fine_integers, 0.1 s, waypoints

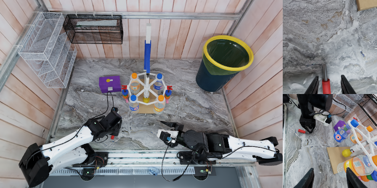R 98 -81 236, 54 75 -39, 80 -29 53, 49. L 161 170 56, 36 -16 -92, -25 -97 7, 33. Camera -130 20 947, 50 -1 -86, -1 -100 1
9752,-8068,23645,-17638,-17422,-16100,4921,16136,16975,5636,29499,-3529,5851,3279

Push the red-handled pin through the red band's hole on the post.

9782,-8097,23675,-17702,-17407,-16034,5016,15777,17657,5937,30203,-2910,5676,3158
